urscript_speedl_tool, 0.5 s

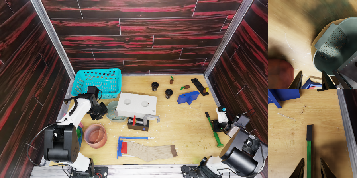R 509 835 400, -1 73 69, 100 0 1, 26. L -197 785 423, 22 96 17, 79 -28 54, 35. Camera 882, -1 78 63, 100 1 0

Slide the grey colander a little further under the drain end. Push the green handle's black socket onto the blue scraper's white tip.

speedl(in_tool([-0.006, -0.015, 0.070, 0.03, -0.03, -0.02]), a=5) # right
rq_move(187) # right
speedl(in_tool([-0.017, -0.014, 0.060, 0.05, -0.05, -0.02]), a=5) # left
rq_move(159) # left
